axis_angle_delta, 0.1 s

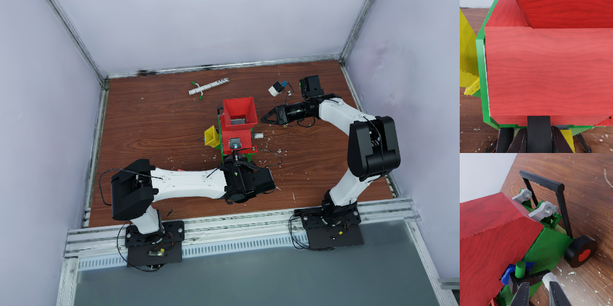R 332 -116 149, 14 87 -48, 50 -48 -72, 15. L 191 8 151, 87 -1 -50, -1 -100 0, 18. Camera -199 45 936, 46 -2 -89, -9 -100 -2

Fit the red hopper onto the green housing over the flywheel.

right position: 0.0 0.0 0.0; rotation: -0.61 0.63 -0.47 0.2; gripper: 1.5
left position: 0.1 0.0 -0.8; rotation: 0.78 0.50 0.37 1.1; gripper: 1.5
